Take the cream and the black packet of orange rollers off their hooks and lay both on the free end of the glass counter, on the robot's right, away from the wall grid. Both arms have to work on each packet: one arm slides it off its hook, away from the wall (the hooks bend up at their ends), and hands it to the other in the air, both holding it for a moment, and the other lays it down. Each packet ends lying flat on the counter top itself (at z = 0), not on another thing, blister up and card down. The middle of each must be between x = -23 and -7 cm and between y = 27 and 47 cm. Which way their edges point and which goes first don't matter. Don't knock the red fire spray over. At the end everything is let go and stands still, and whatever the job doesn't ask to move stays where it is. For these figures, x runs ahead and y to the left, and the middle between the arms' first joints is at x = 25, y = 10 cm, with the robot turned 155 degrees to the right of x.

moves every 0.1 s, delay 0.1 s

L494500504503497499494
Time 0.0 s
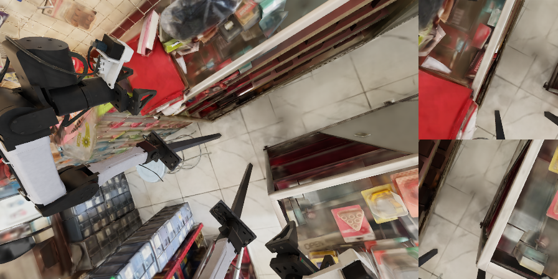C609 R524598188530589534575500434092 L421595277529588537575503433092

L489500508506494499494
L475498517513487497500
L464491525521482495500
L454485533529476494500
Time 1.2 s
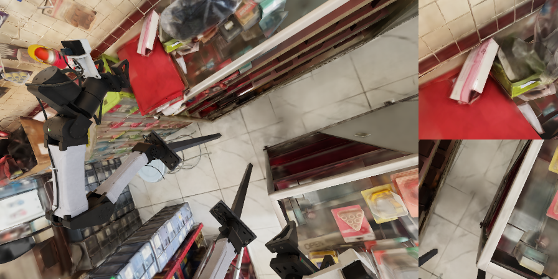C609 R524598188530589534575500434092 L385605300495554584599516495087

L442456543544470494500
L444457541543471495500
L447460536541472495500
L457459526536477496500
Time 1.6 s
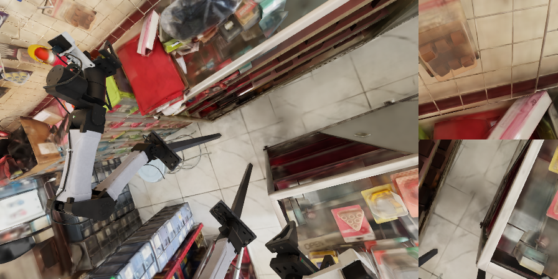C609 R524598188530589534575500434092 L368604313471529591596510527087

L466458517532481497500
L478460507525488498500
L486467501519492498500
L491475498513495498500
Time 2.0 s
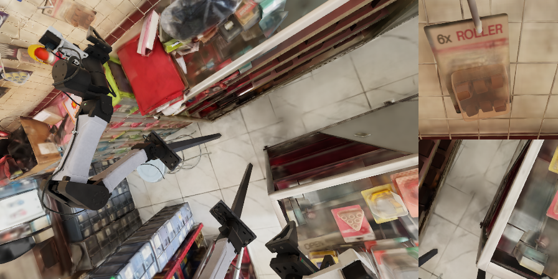C609 R524598188530589534575500434092 L359599320457511589590501543087

L494483498509497499500
L495486499507497499500
L495488499507497499500
L496490499505498499500
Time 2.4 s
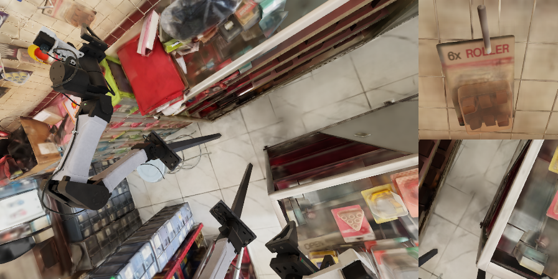C609 R524598188530589534575500434092 L358596320455506589589498545087

L497494499503499499500
L499498500
hold
hold
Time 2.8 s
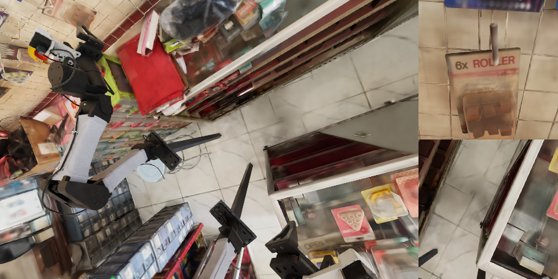C609 R524598188530589534575500434092 L357594319453503588588496547087

hold
L498505507503499502500
L496510513507497503500
L490522526514494505500
L486529533519491507500
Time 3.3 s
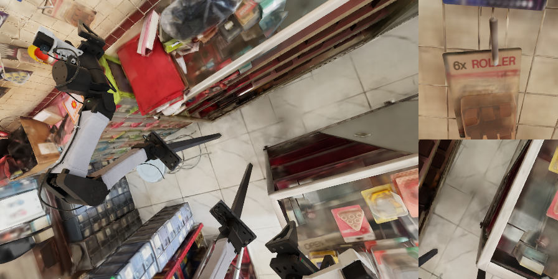C609 R524598188530589534575500434092 L356597322452500588587494548087

L485519533522491509500
L485501526525491509500
L486475515524493508500
L487460512521495507500
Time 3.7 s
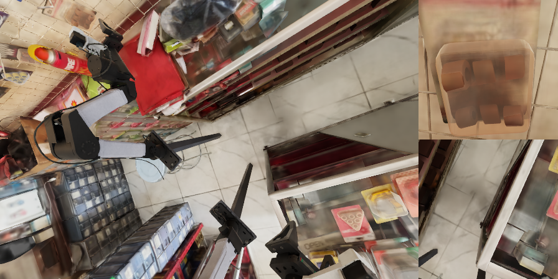C609 R524598188530589534575500434092 L352615335446490583584494554087

L488460510515497505500
L489472512508499504500
L491487513502500503500
L494495514
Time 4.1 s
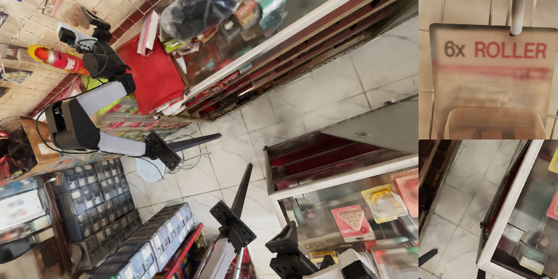C609 R524598188530589534575500434092 L348605337442475578582487556087

L498499512498501503500
L501501511497501503500
L502502509497502502500
L502501508497502502500
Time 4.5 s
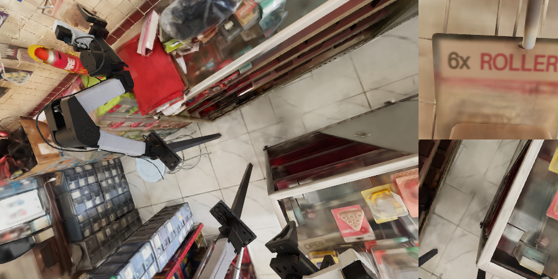C609 R524598188530589534575500434092 L346604339442473577581486557087

L502501508497502502492
L502501508497502502492
L502502507496502502484
L502505506496501502484
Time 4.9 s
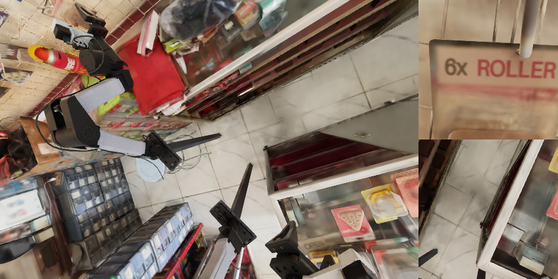C609 R524598188530589534575500434092 L346603339442472577581486556076

L502506505496501502484
L501504503497501501484
L501504502498501501484
L501504502498501500484
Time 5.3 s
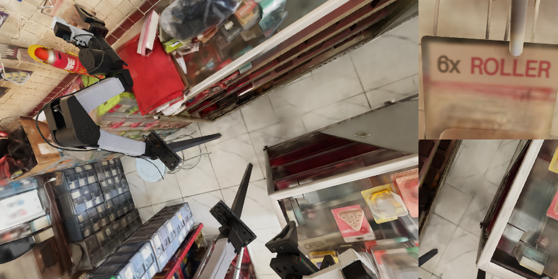C609 R524598188530589534575500434092 L346603340443473577582488556065

L501504502498500500492
L500504502498500500492
L500504501498500500492
L500504501
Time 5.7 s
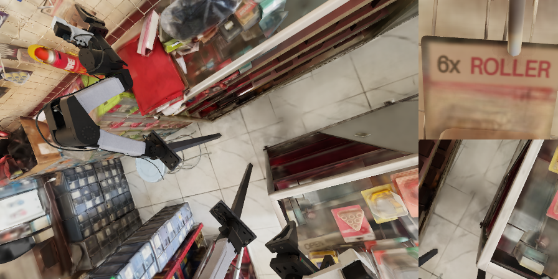C609 R524598188530589534575500434092 L346603340443473578582489556065

L500504501
L500504501
L500504501
L500504501
L500503501
L500503501
L500502501
L500502500
L500502500
L500502500
L500502500
L500502500
L500502500
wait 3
L503500493
L505499485
L507499481
L508500476
L507498479
L506496483
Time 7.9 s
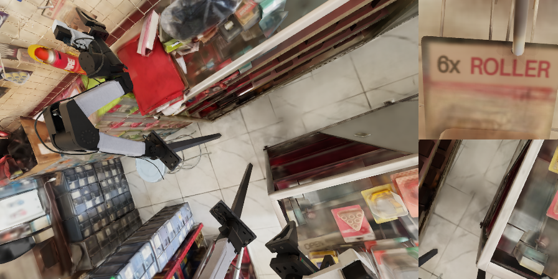C609 R524598188530589534575500434092 L347603337444474578582490556065

L506491483
L507486480
L508480476
L509475474
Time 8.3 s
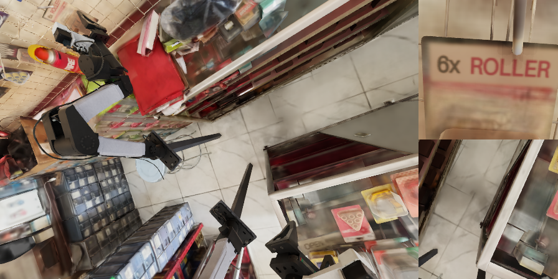C609 R524598188530589534575500434092 L348603335444476579583491556065

L508469472504498499490
L507463471507498499490
L508456467509498500490
L509452465510498500490
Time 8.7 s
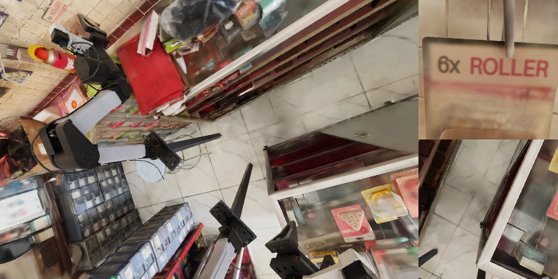C609 R524598188530589534575500434092 L350601331445482582583495555065

L517454459509500495490
L524458454508501491490
R494500505502501503500 L540467446504506482490
R488500511505503506500 L551479442500509474490
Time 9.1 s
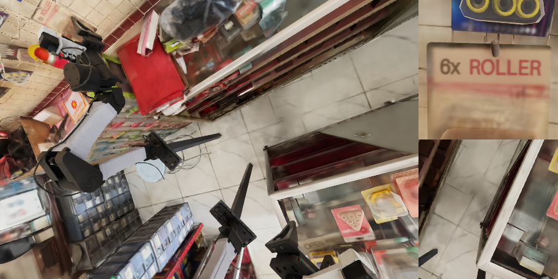C609 R524598188530589534575500434092 L357591322446484583584493553064

R473500525511506514500 L561494445495513467490
R460500537516508521500 L561506451491513464490
R449500546521511528500 L555512459488510462490
R444501550523514532500 L553509463489509461490
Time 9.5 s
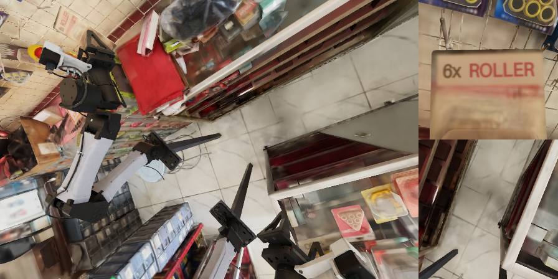C609 R517598195522589541571514431092 L380590308464506593589474537064

R442498553525516534500 L552505463490507460490
R442492555528518533500 L551502463491506459490
R443486556529519533500 L552499464492506458490
R444482557530519533500 L552498468492506457490
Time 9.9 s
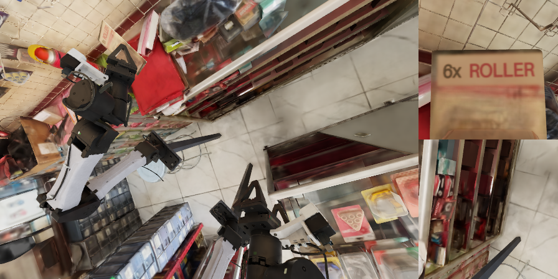C609 R499602210501584555552546428092 L402596298486534593583453529064

R446480560531519534500 L557499471491507457490
R448479561531519534500 L562497473491509455490
R450476562532519534500 L566493474491510454490
R451472563533519534500 L568489475491510453490
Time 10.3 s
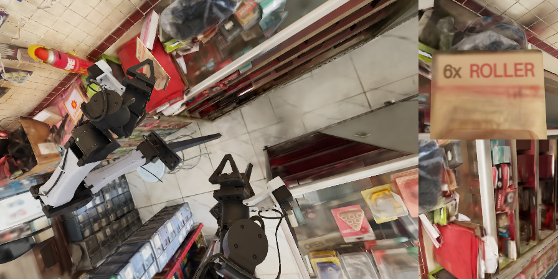C609 R479605226486568572522573435092 L421602288511551585569434530064

R456468560533520533500 L568485478492510453490
R462465558533521531500 L567482480493510454490
R476462547529519525500 L556477487496507459490
R486465539525517520500 L546476492499505464490
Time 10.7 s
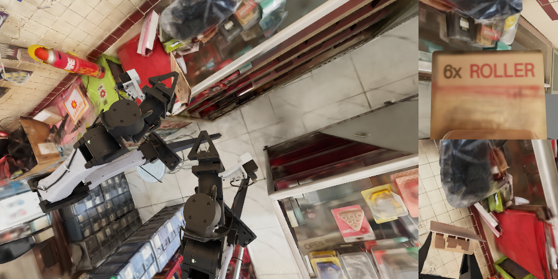C609 R461605241479547586489586451092 L439608280537557573551422536064

R499470526518513513500 L531472498502501472490
R503476516513509508500 L520469502505499477490
R505481509509506504500 L513468504507498481490
R503487506507504502500 L510468505508498483490
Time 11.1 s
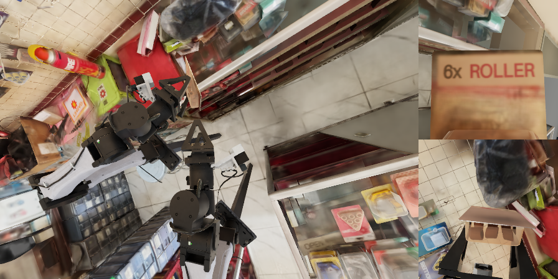C609 R458600247483532593473590464092 L446609278547556568541418540064

R502490505505503501500 L509470505508498484490
R501492504504502500500 L508470505508498485490
R500494503503501500500 L507471505508498486490
R500496502 L506471504508498488490
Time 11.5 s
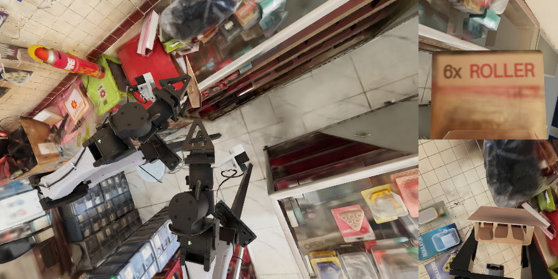C609 R459598248485529595471590468092 L447608278549554568537416540064

R500498501 L505475505507498490490
L503482505506498493490
L502489505504498496490
L500493504503499498490
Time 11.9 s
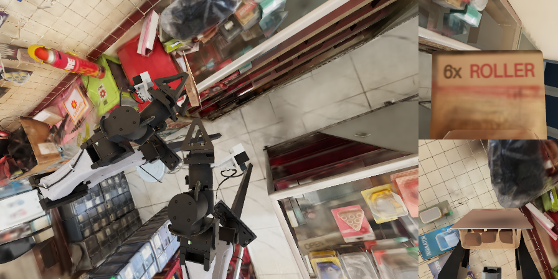C609 R459597249486527595471591470092 L448603278553546571529411536064

L500497502
hold
hold
hold
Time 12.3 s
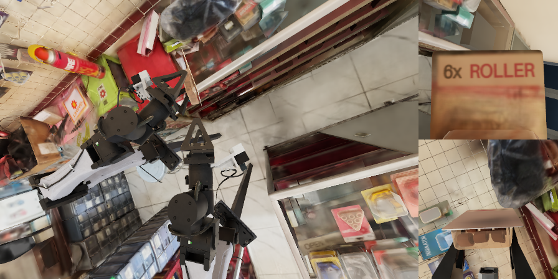C609 R459597249486527595471591470092 L448601279553544572527410534064

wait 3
R497500507499501497500
R495500514498501495500
R492498526497503492500
R492491534497504490500
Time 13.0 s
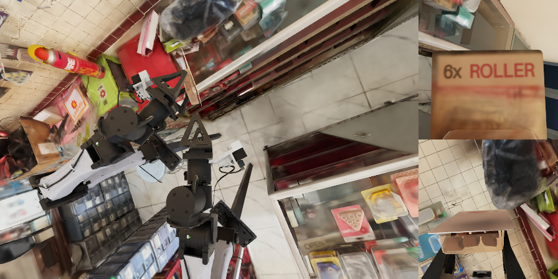C609 R457600252486530594473590467092 L448601279553544572527410534064

R496491531498505491500
R500497524498504492500
R505504518497504494500
R505504518498503496500
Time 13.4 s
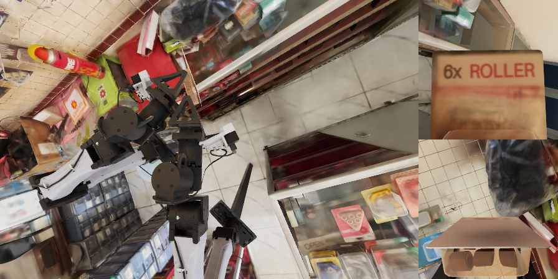C609 R454599262490532594477592467092 L448601279553544572528410534064

R503501515499502497500
R502499512
R503494508
R502490505
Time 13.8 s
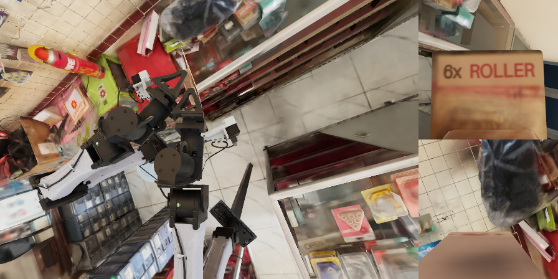C609 R454603266492535593478591464092 L448601279553544572528410534064

R502489504502500498500
R503489503502500498500
R502489503502500498494
R502490503502500498494
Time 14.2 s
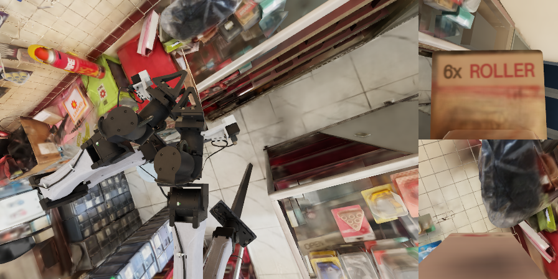C609 R454602266492535593479591465091 L448601279553544572528410534064

R502492502501500499489
R502497501500501499489
R502501500499501499489
R502504500499501499489
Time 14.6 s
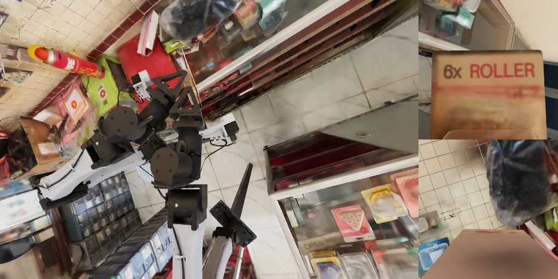C609 R454599267492532594480592467076 L448601279553544572528410534064

R502504499499500500489
R501503499499500500489
R501500500500500500489
R500500499500500500489
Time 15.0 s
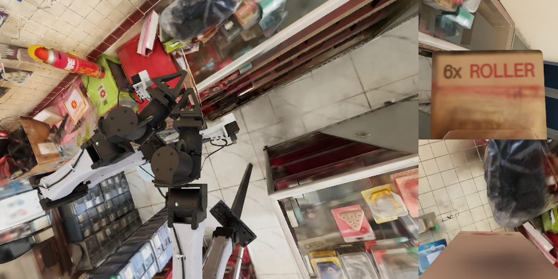C609 R455600267493533594480592466066 L448601279553544572528410534064

R500500499500500500494
R500500500500500500494
R500500500500500500494
R500500499500500500504
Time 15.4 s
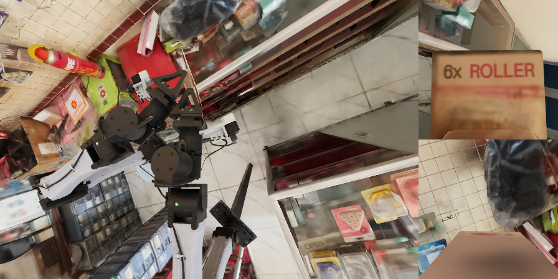C609 R455600267493533594480592466065 L448601279553544572528410534064

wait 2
L500501500499500500523
L500501500499500500523
L500500500499500500515
hold
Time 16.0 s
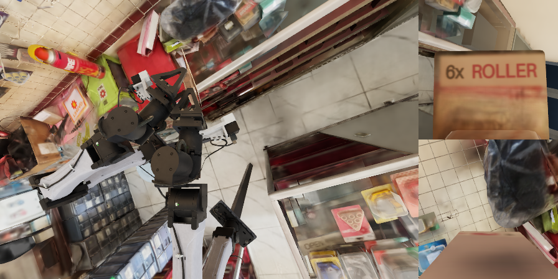C609 R455600267493533594480592466065 L448602279553544572528410534085

hold
L502498500
L494494496
L486490491
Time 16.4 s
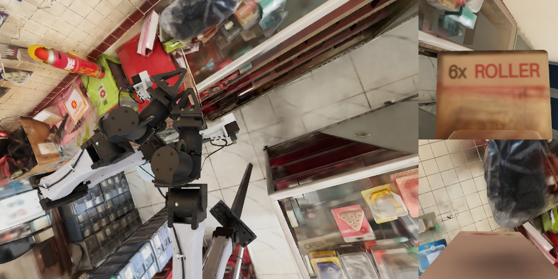C609 R455600267493533594480592466065 L448602278553545572529411535085

R506502492498499500500 L465483485501498498500
R511504485496498499500 L448478481502497498500
R522508466491496497500 L430485493504491497500
R531507449488493497500 L421498505506486499500
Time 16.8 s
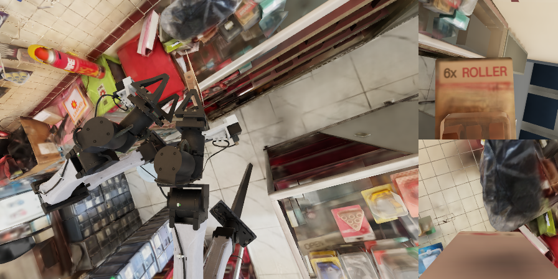C609 R457602266494537593481591463065 L437594274554539575522408532085

R536506434486490496500 L420512515506483501500
R535509428483487496500 L424516517506484501500
R531518425480485496500 L428511517507486499500
R528526424477483497500 L432506516509489498500
